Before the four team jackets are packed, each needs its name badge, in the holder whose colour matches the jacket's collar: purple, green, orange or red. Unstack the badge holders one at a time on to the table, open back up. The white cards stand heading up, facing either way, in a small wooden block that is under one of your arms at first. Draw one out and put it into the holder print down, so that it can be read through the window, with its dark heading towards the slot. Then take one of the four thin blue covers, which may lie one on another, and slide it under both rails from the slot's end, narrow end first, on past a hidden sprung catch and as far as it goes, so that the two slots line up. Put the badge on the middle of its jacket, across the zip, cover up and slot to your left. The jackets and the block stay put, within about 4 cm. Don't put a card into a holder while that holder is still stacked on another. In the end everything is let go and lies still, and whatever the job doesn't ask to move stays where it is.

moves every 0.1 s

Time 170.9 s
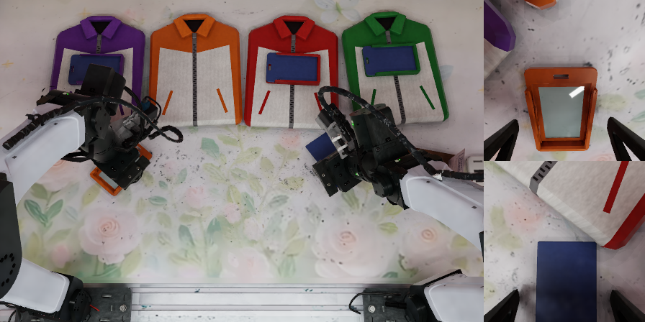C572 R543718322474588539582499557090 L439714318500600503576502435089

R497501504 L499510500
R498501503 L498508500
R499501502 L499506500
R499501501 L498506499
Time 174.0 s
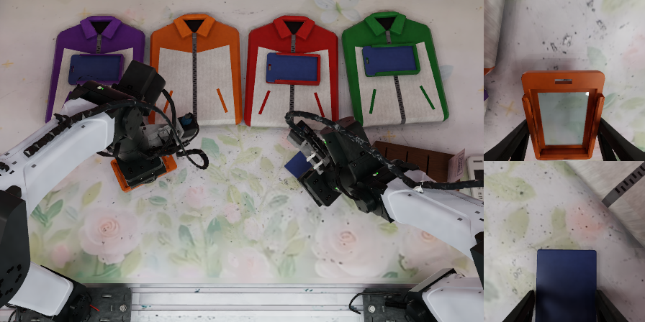C572 R532718315468588535571498570059 L452708316499600500545501410066

R491501501501495502500 L531497499501527499490
R493501502501496502500 L531497499501527499490
R494501501501496501500 L532496501501527499490
R495501501500497501500 L532496501502527498490
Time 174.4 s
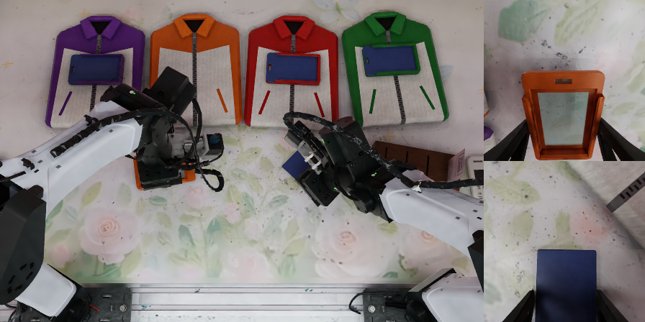C572 R531718315467587535570498571059 L463708314499600500514500401066

R497501500500497501532 L531497500501527498490
R498501499500497501532 L531497499501528499490
R500495497500497501520 L532497500501528498490
R504490494 L533496499501528498490
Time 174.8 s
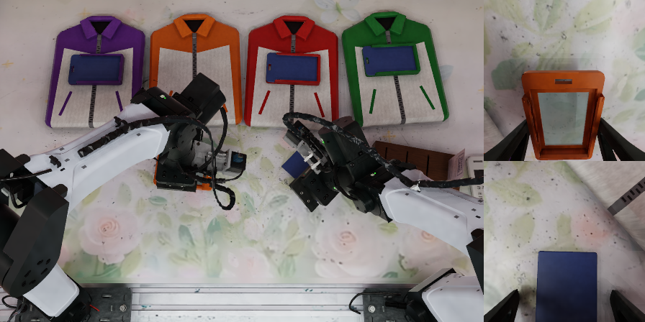C572 R530718316466587535569498572090 L471709313500600500490500401066

R509479490 L532496499501528498490
R512468488 L532497499501528499490
R517461495499505501500 L532498498501528499490
R522460502497511501500 L532499497500528499490
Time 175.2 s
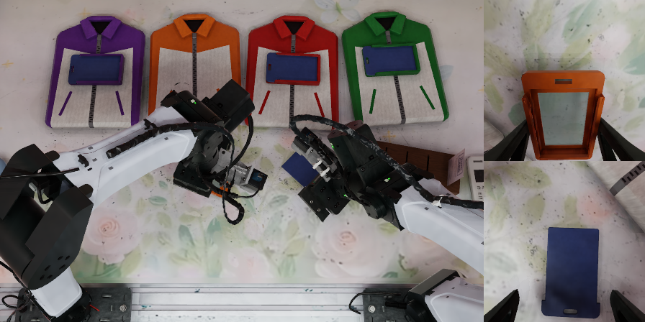C572 R535713310469590531569499572090 L482710312500600501459501409066

R531463507495516500500 L528501498500527499490
R536465509494519500500 L525504498500527499490
R528471508496515501500 L516503499500520499490
R529472507496516500460 L511506500501513498490
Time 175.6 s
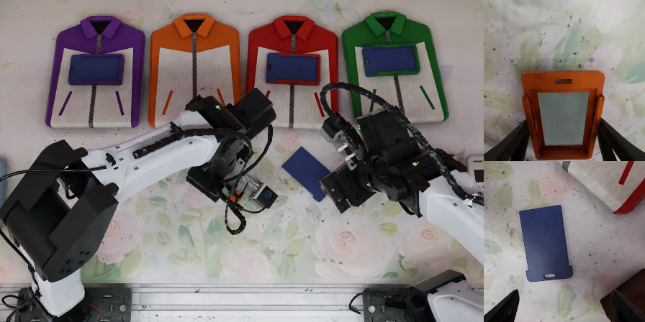C572 R546707310477594527580503560081 L488712310499600499439499421066

R532472507496517500460 L508508503501506498490
R526472510499515501461 L507507504501503497490
R530470511499516500481 L504509501
R533470509498516500490 L503507500
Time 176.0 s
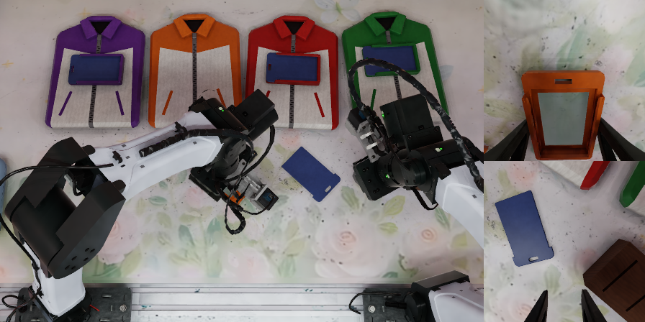C572 R555703309483596522589506546033 L489715311501600500436501423066

R527472510499514500500 L502505499
R531473509499515499500 L502504499
R534474507497516498500 L502504499
R529476507498513498500 L502504499
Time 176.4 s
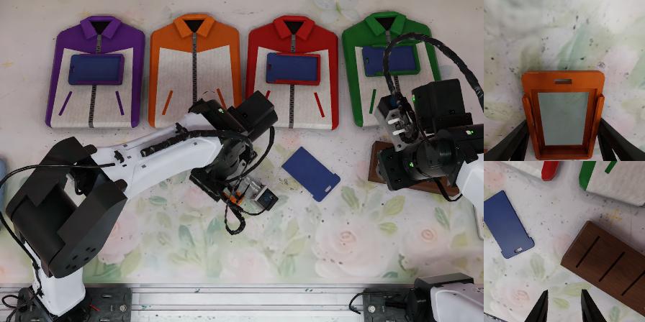C572 R565698310487598518595507531033 L490716312501600501436501424066

R534476508497516497500 L501503498
R536476506496516497500 L501502498
R531478506498514497500 L501501498
R536477506497516497500 L501501498500500499524
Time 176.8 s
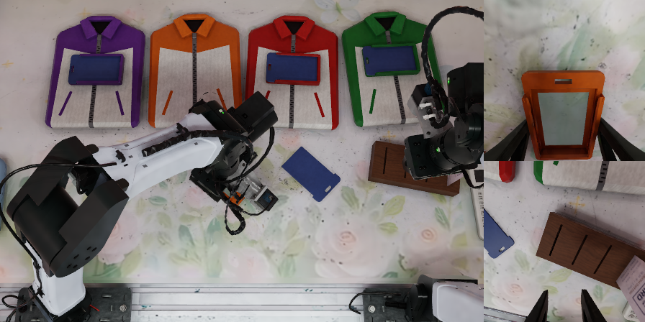C572 R575694310492599512599506516033 L490716312501600501436501424069

R538476504496516496500 L501500498500500499524
R531478506497514497500 L501500498499500499517
R536478505497516496500 L502493499
R538479503495517496500 L502487499
